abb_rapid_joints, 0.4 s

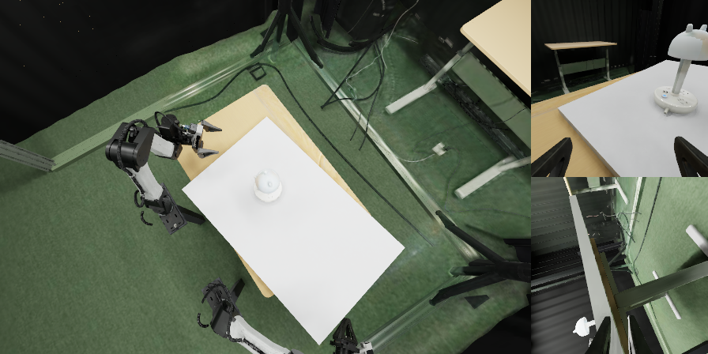R joints -60 161 122 -78 -70 -18, 355 -534 -1, 75 59 -30, -34 -5 -94, 17. L joints 45 110 28 65 84 16, 326 318 122, 78 -63 -3, -63 -78 1, 94. Camera 266 -119 1051, 14 21 -97, 83 -56 0
T_ROB_R: MoveAbsJ [-60.5,160.7,121.9,-77.8,-70.5,-17.7], vmax, fine, tool0;
T_ROB_R: g_MoveTo 16.7;
T_ROB_L: MoveAbsJ [44.6,109.6,28.2,64.7,83.5,16.0], vmax, fine, tool0;
T_ROB_L: g_MoveTo 93.7;

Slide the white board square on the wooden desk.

T_ROB_R: MoveAbsJ [-59.4,157.6,114.7,-77.4,-71.2,-17.9], vmax, fine, tool0;
T_ROB_R: g_MoveTo 16.4;
T_ROB_L: MoveAbsJ [44.5,109.7,28.3,64.6,82.4,15.7], vmax, fine, tool0;
T_ROB_L: g_MoveTo 93.5;
